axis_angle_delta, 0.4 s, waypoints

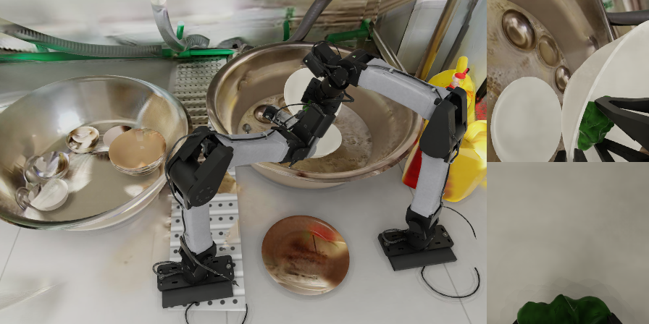R 368 -89 231, 51 5 -86, -48 -81 -33, 53. L 310 -34 231, 89 -24 -39, 23 -50 84, 7. Camera -436 254 944, 65 -11 -75, -16 -99 0

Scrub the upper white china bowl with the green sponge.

right position: -1.9 -0.2 -1.4; rotation: -0.13 0.96 0.26 5.6; gripper: 5.0
left position: -0.1 -0.5 0.4; rotation: -0.83 -0.08 -0.55 1.7; gripper: 0.0
